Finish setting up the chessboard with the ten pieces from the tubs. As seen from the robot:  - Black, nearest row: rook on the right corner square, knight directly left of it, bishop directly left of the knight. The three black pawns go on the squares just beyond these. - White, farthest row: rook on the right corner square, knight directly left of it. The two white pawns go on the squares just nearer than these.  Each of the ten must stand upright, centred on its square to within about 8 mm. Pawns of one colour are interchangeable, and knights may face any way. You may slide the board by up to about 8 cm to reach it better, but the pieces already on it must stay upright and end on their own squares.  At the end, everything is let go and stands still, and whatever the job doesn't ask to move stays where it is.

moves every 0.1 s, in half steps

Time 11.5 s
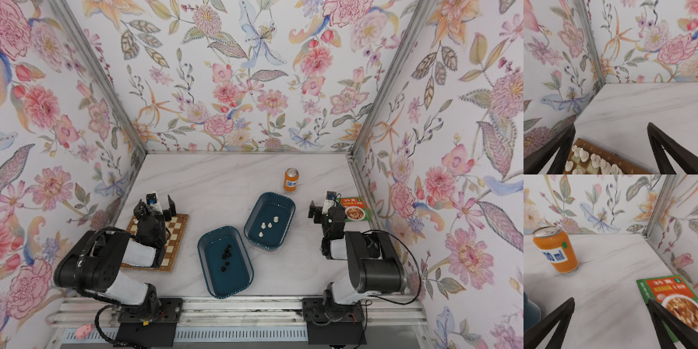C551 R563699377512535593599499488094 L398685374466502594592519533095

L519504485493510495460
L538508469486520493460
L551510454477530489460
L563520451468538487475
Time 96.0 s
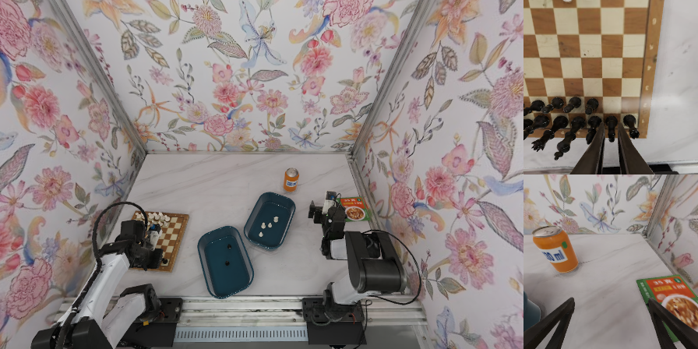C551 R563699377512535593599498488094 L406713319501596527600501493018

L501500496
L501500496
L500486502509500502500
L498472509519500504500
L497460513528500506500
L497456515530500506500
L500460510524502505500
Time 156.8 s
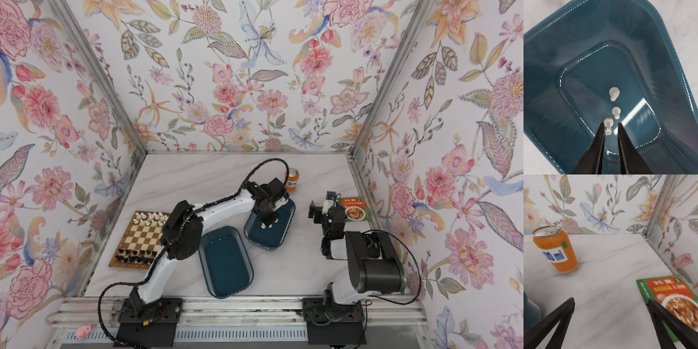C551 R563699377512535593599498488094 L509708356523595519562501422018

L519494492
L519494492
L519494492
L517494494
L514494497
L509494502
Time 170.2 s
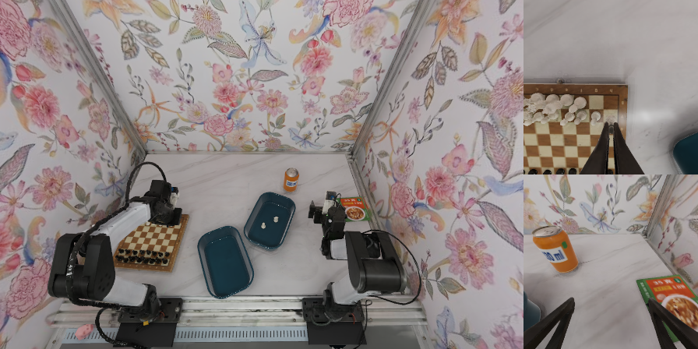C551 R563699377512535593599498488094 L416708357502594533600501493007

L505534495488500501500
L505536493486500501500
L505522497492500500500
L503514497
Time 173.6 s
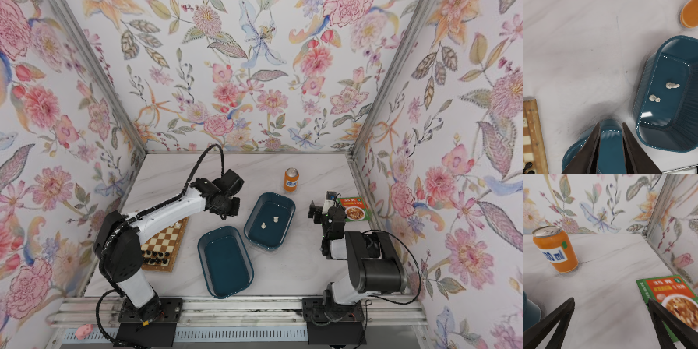C551 R563699377512535593599498488094 L475689360511592537599494485028

L577486487497490503500
L577490487497492503500
L577492487497492503500
L577502485497498505500
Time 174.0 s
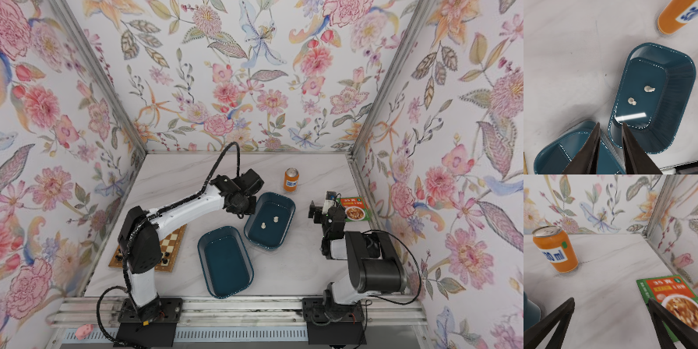C551 R563699377512535593599498488094 L490687360512592537599493487028

L575510487497502505500
L573518486497508507500
L562538486497508507500
L552550486499508506500
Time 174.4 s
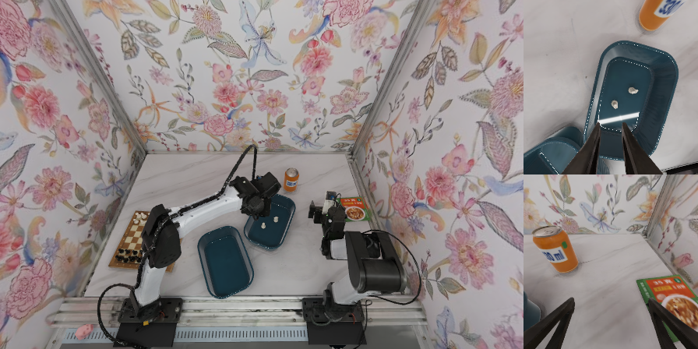C551 R563699377512535593599498488094 L502691359512593536598493483028

L541556489499506504500
L532538495
L522532497
L515530495
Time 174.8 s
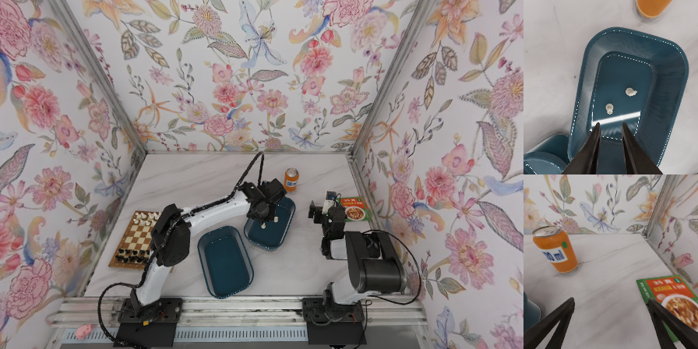C551 R563699377512535593599498488094 L506698359512593535598494482028

L510534492500502502500
L506540488
L506538488
L504530489
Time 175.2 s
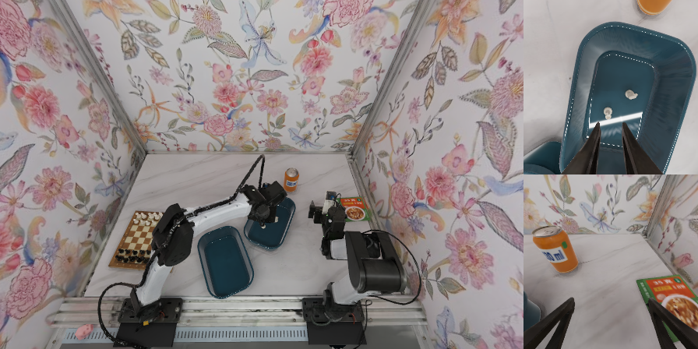C551 R563699377512535593599498488094 L507702359513593535598494482028

L503528487497502507500
L501528487497502507500
L499530486496502509500
L499530486496502509500
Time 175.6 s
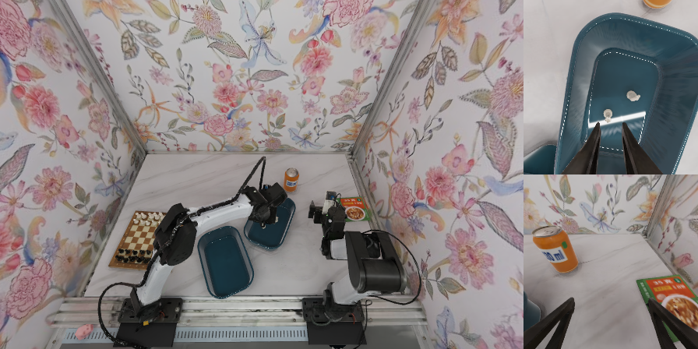C551 R563699377512535593599498488094 L507705359511593534598495482028

L499524486497502507500
L499516486497502507500
L501510485
L501510485
L501510485
L501510485
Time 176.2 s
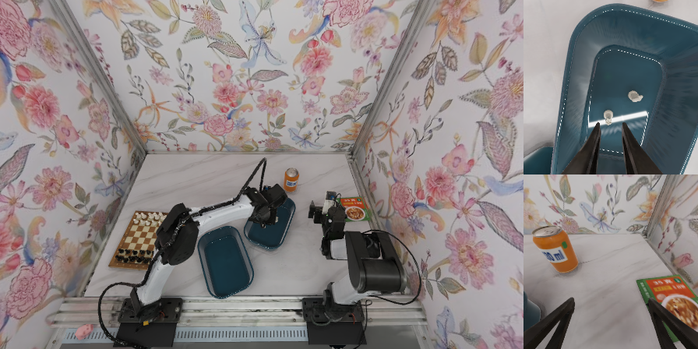C551 R563699377512535593599498488094 L507706359511594534598496481028

L499510486
L499508488
L496504493
L493504495
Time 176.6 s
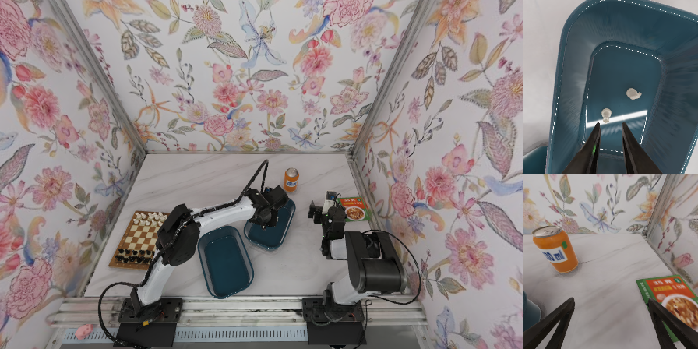C551 R563699377512535593599498488094 L508707358510594533598496480028

L493504497
L493504497
L493504497
L493504497
L493502497
L493504497
L493504497
L493504497
L493502497
L493504497
L495502497
L495502497
L495502497
L496502499
L497502497
L496502499
L493514497
L491524498497498505500
L491530496495498507500
L491528498495498507500
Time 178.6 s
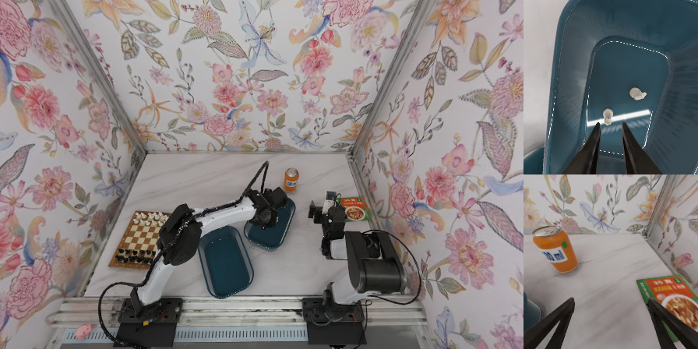C551 R563699377512535593599498488094 L507710357508594532598498481028

L491526498497498507500
L491518498
L493516497497498505500
L493520497497500505500
